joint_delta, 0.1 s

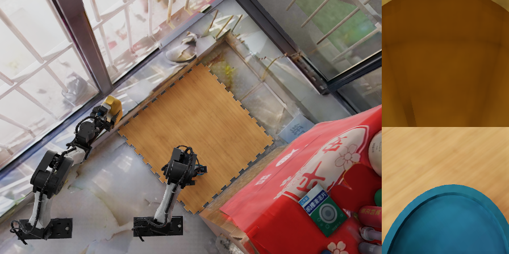R joints -18 141 38 30 37 64, 241 -409 81, 3 -63 -77, -100 -6 1, 93. L joints -24 135 62 58 9 2, 507 -24 277, 81 -53 -26, -54 -84 1, 61. Camera 166 -190 1747, 17 -12 -98, -1 -99 12

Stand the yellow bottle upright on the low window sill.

R500500500500500500501 L513513506536428479459
